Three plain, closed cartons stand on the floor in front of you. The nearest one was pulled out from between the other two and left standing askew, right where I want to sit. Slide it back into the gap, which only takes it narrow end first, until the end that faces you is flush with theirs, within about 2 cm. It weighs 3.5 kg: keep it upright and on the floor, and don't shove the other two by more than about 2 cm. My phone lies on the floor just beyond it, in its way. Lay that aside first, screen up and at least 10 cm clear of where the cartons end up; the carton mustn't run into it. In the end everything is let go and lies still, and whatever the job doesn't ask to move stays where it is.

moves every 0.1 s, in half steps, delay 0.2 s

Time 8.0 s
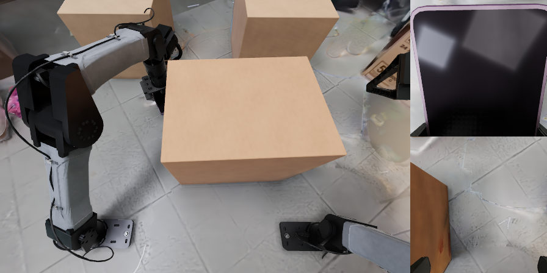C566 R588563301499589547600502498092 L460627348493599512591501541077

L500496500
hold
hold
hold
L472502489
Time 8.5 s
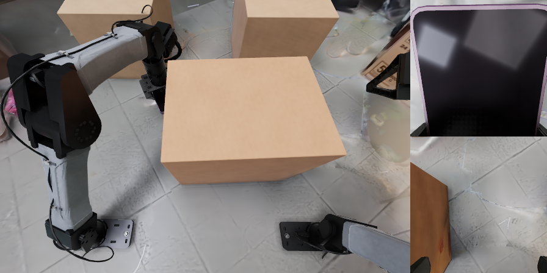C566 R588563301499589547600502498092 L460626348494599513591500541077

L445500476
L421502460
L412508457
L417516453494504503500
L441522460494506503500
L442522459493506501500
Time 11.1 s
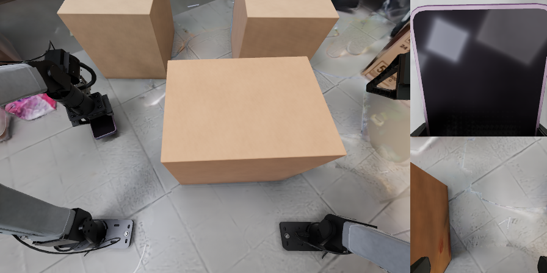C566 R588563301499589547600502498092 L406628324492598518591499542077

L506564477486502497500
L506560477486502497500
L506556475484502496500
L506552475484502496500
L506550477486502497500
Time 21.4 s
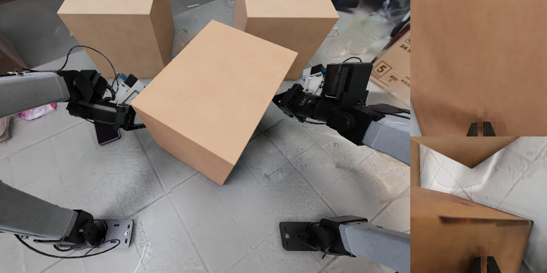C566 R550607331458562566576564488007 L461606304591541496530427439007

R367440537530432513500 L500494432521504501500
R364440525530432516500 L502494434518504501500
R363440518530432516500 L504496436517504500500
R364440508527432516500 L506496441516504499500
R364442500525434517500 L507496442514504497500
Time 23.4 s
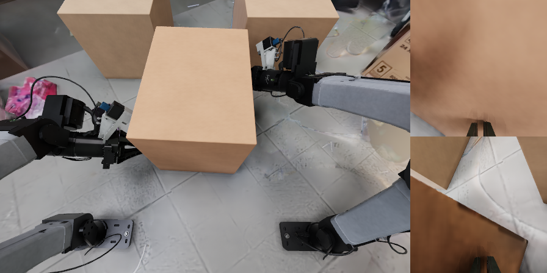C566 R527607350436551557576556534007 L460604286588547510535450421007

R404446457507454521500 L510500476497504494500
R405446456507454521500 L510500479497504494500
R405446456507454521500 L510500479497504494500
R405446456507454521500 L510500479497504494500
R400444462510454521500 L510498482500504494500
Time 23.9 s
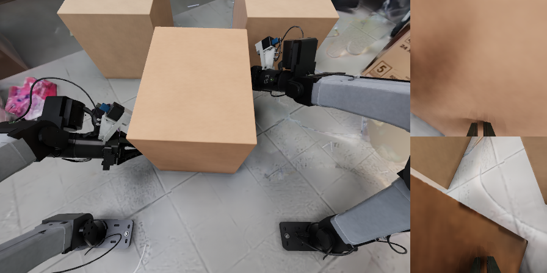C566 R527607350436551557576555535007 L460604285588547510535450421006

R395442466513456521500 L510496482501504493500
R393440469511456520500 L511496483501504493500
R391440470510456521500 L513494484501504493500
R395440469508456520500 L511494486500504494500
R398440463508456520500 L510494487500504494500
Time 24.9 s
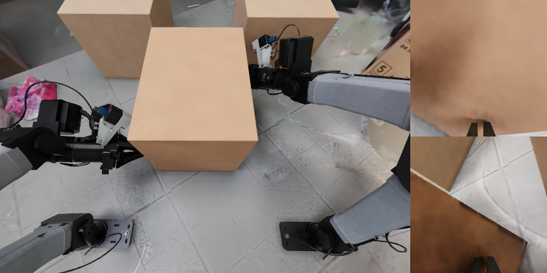C566 R524607352435550557575555537007 L460604283587547512536453419007

R510498465499500496500 L479510470513492510500
R511484446503496494500 L479512479514492511500
R520464435510496493500 L479516479513490513500
R527450422516494490500 L476516473516490513500
R520450443516494493500 L479516482513490513500
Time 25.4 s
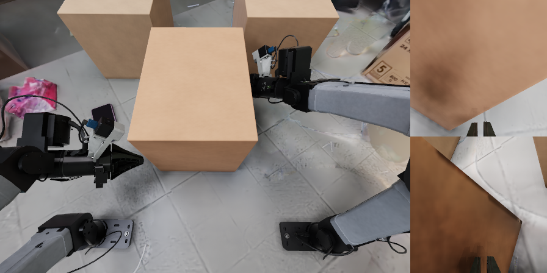C566 R527612345438556555578554533007 L458602276586547518539460417007

R517458441516494490500 L483520486513492516500
R517466432516494487500 L486522486511492517500
R520466418517494486500 L486524483513490518500
R514460443517494489500 L487524487507490516500
R513464442517492489500 L487526487506490517500
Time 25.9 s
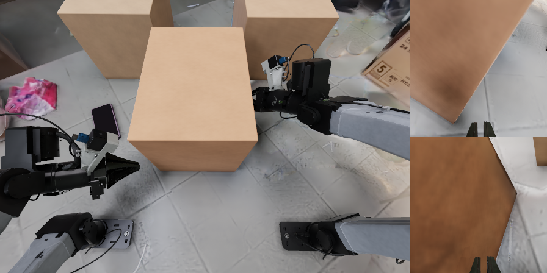C566 R532608328442557558581546536007 L457602272583548527543474414007

R510470431516492487500 L490526487506492517500
R509472415517492486500 L492528486507492518500
R506468441517492489500 L490526490504490516500
R504472442517492489500 L490528493503490517500
R503482432516490487500 L492528494504490518500
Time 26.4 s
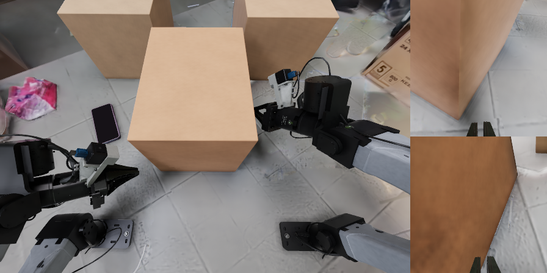C566 R534604314445557561584536541007 L457602269580551533545486412007

R500482415518488487500 L492530494507490521500
R502478439517490492500 L489528500504488518500
R500484441516488490500 L489530506504486518500
R497494432514486489500 L490530507507486521500
R495498415517482489500 L493530507508488523500
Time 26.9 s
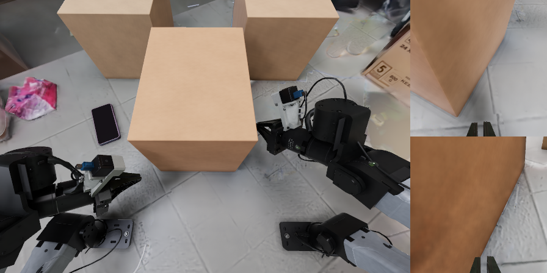C566 R535603301446557562584527547007 L459603266577554535544495410007

R497492441517486492500 L487528513506484520500
R497496443517484492500 L487528518506482520500
R494506435514482489500 L490528518508482520500
R490512419516476487500 L494526517513484521500
R493504448514482492500 L487524521510480518500
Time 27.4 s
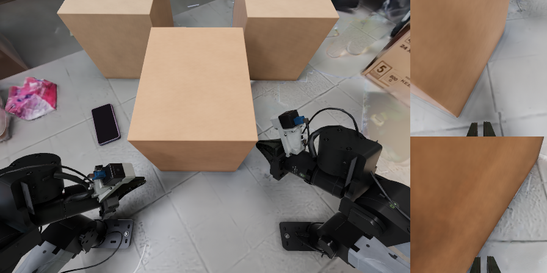C566 R534604287444556561580518557007 L461605265574557536541503409007

R492508452518480490500 L489524528513478521500
R486518443520474486500 L497524531517478523500
R487518448517476486500 L494526528516480521500
R479510462523476486500 L493530538516474524500
R470512467527476482500 L497528545523472525500
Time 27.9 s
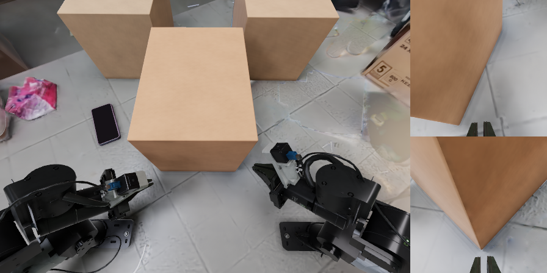C566 R530608273437555555569507572007 L466606264571560538537515408007

R451512484534476475500 L501528547524474527500
R439510507538482470500 L494530551524470527500
R442516527537492466500 L489526554524470524500
R449514537534498469500 L486524551524472521500
R469496545525502480500 L479520555520476517500
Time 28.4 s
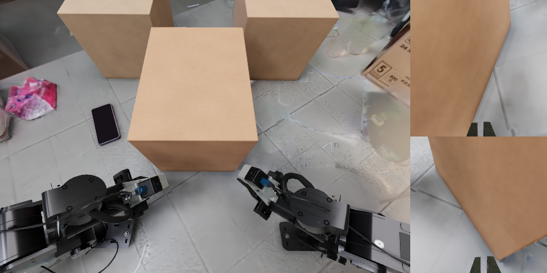C566 R520612268435554553555486582007 L471609267563562547537528412007

R482476549518500493500 L474516559513478513500
R490456549516504504500 L470506558513480510500
R494452548514508506500 L467502552514480511500
R497452542511510506500 L469494545516480510500
R501450544514512506500 L467490547517478509500
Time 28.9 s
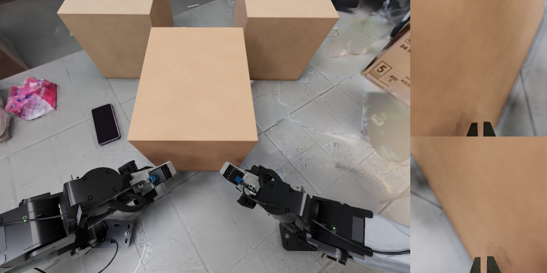C566 R517617275444556561554468578007 L471610275554562557544537418007

R499450541513512507500 L469490540516480507500
R500450548513512507500 L470490547514480509500
R500450557513514507500 L470490555514478509500
R500448559513514507500 L470488558514478509500
R500448554511512506500 L469486554514478509500
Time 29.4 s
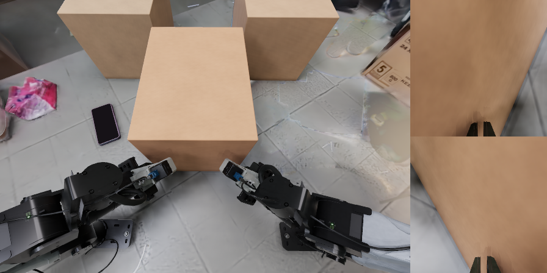C566 R518617277446557562554467578007 L471610277554561558544538419006

R498448552514512506500 L467484552514478509500
R498448552514512506500 L467482555514478509500
R498448555514512506500 L469482557516476510500
R498448555513512507500 L469480557517476509500
R500448551513512507500 L466478551517476509500
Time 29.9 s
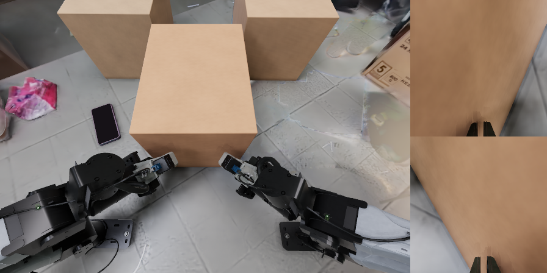C566 R518617281447558562554466577007 L472611281553562558544538419006

R499446544513512507500 L465476547516476507500
R499446541514512509500 L466476542516476507500
R499446541514512509500 L466476542516476507500
R500446540514512509500 L466476542517476506500
R500446540514512509500 L466476542517476506500
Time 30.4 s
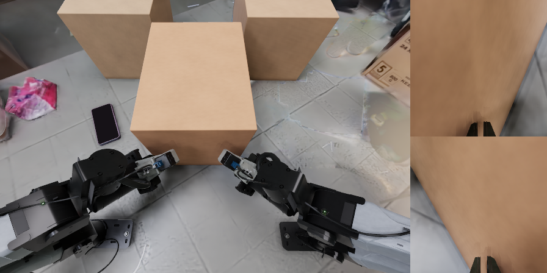C566 R518617282448558562554466577007 L472612282552562558543539419006

R500446540514512509500 L467476541516476507500
R500446540514512509500 L467478541516476507500
R500448545513512507500 L466470554518472504500
R500450551511512506500 L467462566524468501500
R500452559511514503500 L466458579524468504500
R501454564511512503500 L466454588523470506500
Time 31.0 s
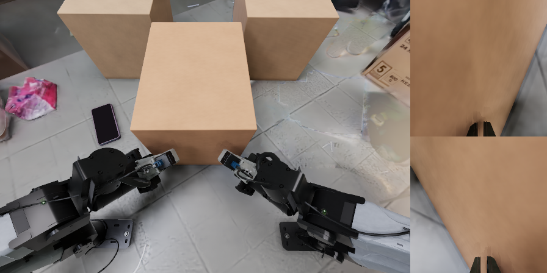C566 R518617283448558562554465577007 L472612283552562559544540419006

R498454569511512503500 L466458590520472509500
R498454575513510501500 L467458592520474509500
R497454579513510501500 L469460590521476507500
R500452582514510500500 L472460588521478507500
R498450586514510500500 L473462589520478509500
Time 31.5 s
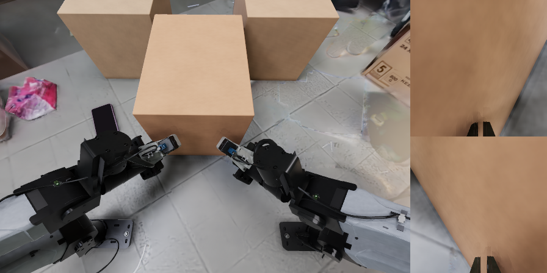C566 R518616292453559565556463574007 L471612293548563561547541422006

R500450593513510499500 L473462592518480510500
R501448598514510500500 L474462596518480510500
R501448600516510499500 L476462598518480510500
R503448602516508499500 L477462599518480510500
R503448602516508499500 L477464599518480510500
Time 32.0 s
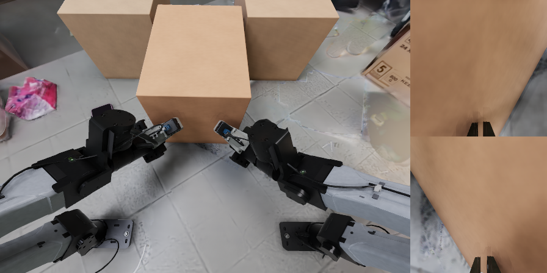C566 R518616302458561566557461572007 L471611304544564564548544424006

R504446603516508499500 L476462600518482510500
R503446605516508499500 L476462600518482510500
R504446606516508499500 L476462600517482509500
R507446606516508499500 L477462599517482509500
R507446606516508499500 L476464598517482509500
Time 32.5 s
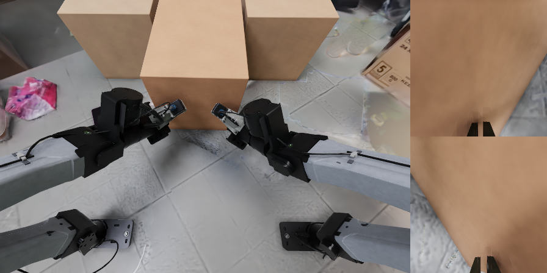C566 R518616317463563568556457571007 L471611319538565566548547426006

R507448606514508497500 L476466598517484509500
R508448607514508497500 L476466598517484509500
R510446609516506499500 L476466598517484509500
R511448608516506499500 L476466598517484509500
R513450606516506499500 L474466599516484510500
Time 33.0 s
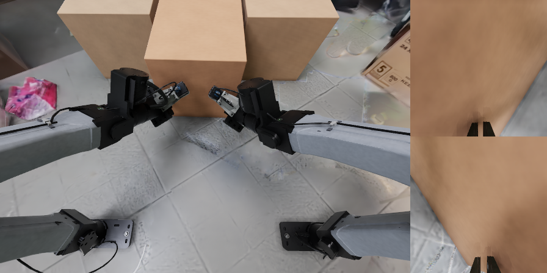C566 R517616329467565569556454569007 L471611331535565568548549428006

R511450605514506497500 L473466600516484510500
R511452605514506497500 L472466599516484510500
R513452603514506497500 L470468598514484511500
R514454605514506497500 L470468598514484511500
R517454605514508497500 L469470596514484511500
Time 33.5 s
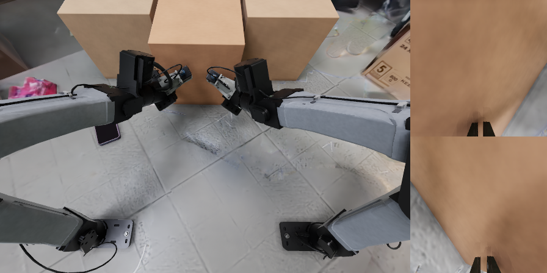C566 R517615345472565570555451568007 L472611346532565569548552430006

R518454606514508497500 L470472598514484511500
R520456605514508497500 L469472596514486511500
R522456605514508497500 L467474595514486511500
R524456603514508497500 L467474592514486511500
R524456598514508497500 L469476585511486511500
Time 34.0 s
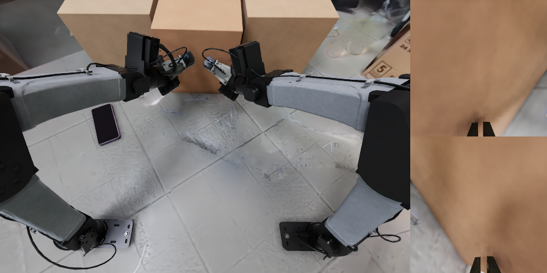C566 R517615357475566571554448567007 L472610359528564571548555431006

R524456583516508499500 L467476572511486509500
R527458575514508500500 L467478564511486509500
R528458568513508499500 L467478555511488509500
R528458565513508499500 L467478555511488509500
R528458562514508500500 L466478551511488509500
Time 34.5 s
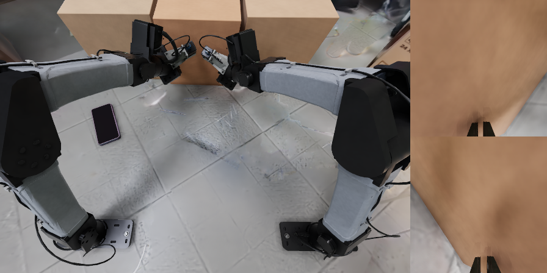C566 R516615368478566572553446566007 L472610370526564572547557432006

R528458557514506500500 L466480545510486507500
R530460555513506501500 L467480544510486507500
R530460555511506500500 L467480544510486507500
R530460558511508500500 L466480545510488507500
R530460555513508501500 L466482542510488507500
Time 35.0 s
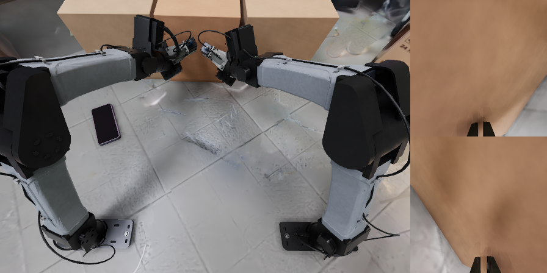C566 R516615372479566572553445565007 L472610374525564572546558433006

R531460548513508501500 L465482535510488507500
R531460542513506501500 L466482531508488506500
R530462541513506501500 L466482528508488506500
R530460541513506501500 L466482528508488506500
R531462540513506501500 L466482528508488506500
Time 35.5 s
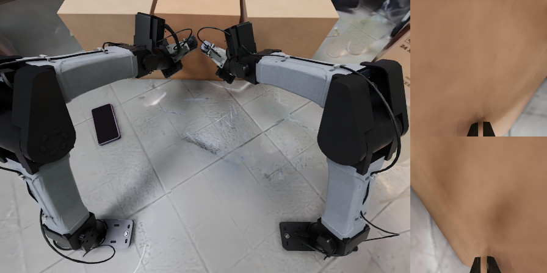C566 R516615374479566572553445565007 L472610376525564573546558433006

R528462537511506503500 L465484527508488506500
R528462534511506503500 L466484523508488506500
R528462534511506503500 L466484523507488504500
R520472506511508503500 L476488496507488504500
R511480477511508503500 L487490470507486504500
R513482476508508503500 L486492469506486506500
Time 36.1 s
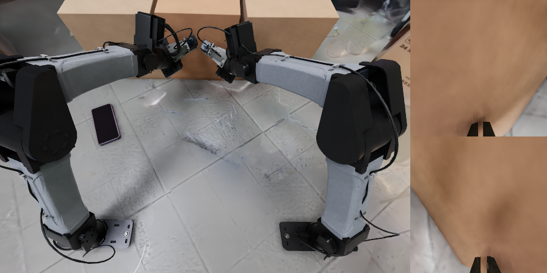C566 R516615375479565573552444565007 L472610377525564573545559433006

R509480449503506500523 L490486442503488506528
R496466431504502504523 L500476424503492500528
R486454421506500506511 L510470411501496499514
R476442419507498507540 L511466415503498497540
R478444426506498508540 L506470424501496499540
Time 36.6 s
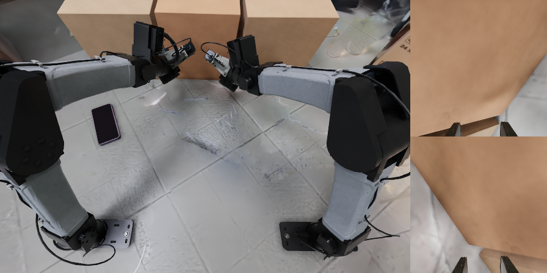C566 R520619368485564575554442561030 L470610370518563576547562437033

R486450435506498508521 L502478431500496500519
R490454445506498508500 L500482441
R490460453503498508500 L500488446
R489464466503498508500 L499494459
R487466467501498507520 L500496460499498499520
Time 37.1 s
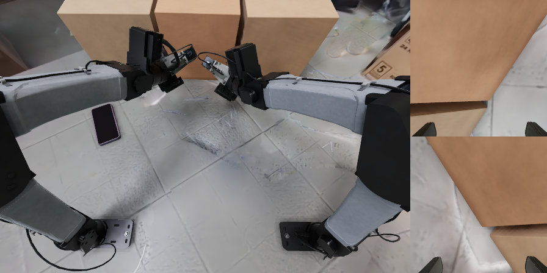C566 R519614356485563576554441560072 L471605359519561577547563438073

R487470467501496507520 L499496462499498499520
R487470465501496507509 L500494460499498499510
R489470463501496507500 L503490463
R487470465503496506500 L503492463
R489470466503496506500 L501494462
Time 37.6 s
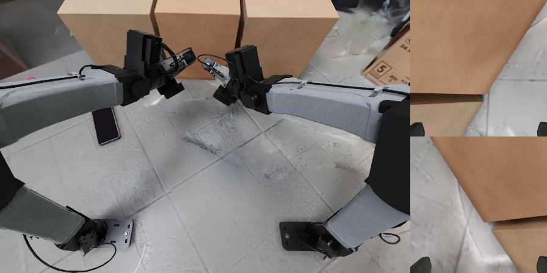C566 R519612353485562577555441559091 L471604355519561577547563438092

R489472472501496507500 L500498466
R489472477501496507500 L501498470
R487474482501496507500 L500500475
R489476483501496507500 L500502475
R487476482501496507500 L500502475
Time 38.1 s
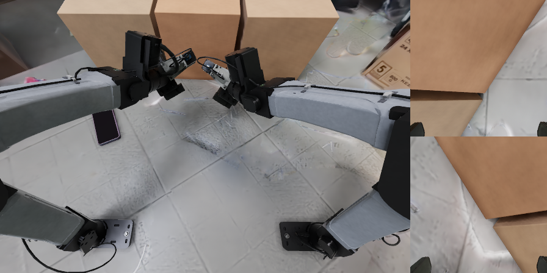C566 R519611350485562577555441559091 L471603353519561577547563439092

R487476482500496506500 L500502475
R489478486501496504500 L500500483
R493488490 L499500490
R497500494 L497504494
R497506497 L499504496
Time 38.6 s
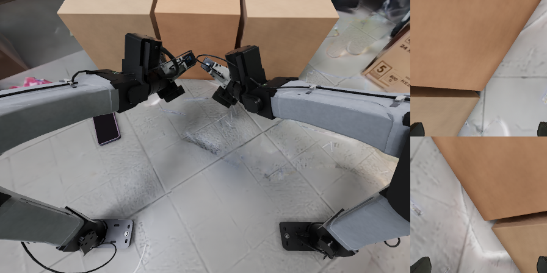C566 R517607349483560578555441558091 L471602351518561577548563439092

R496504499
R499502499
R499502499
hold
hold
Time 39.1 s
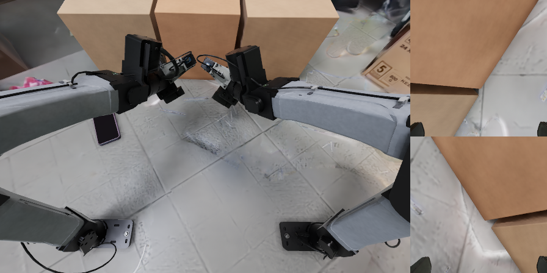C566 R518608348483561578555441559091 L471603350518561577548563439092

hold
hold
hold
hold
hold
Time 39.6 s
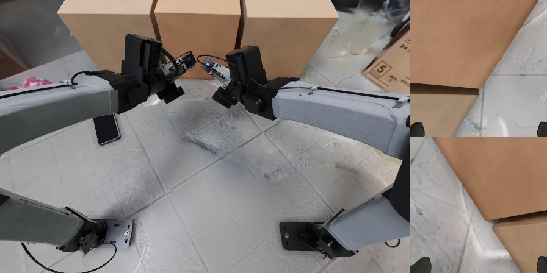C566 R517608348483561577555441559091 L471603350518561577548563439092

hold
hold
hold
hold
hold
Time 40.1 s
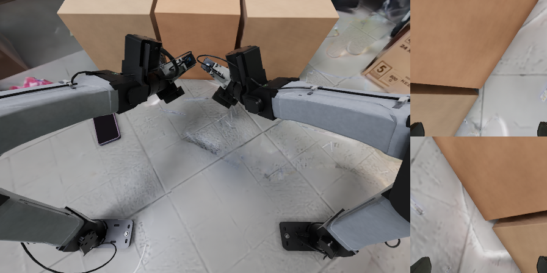C566 R517608348482561577555441559091 L471603350518561577548563439092

done
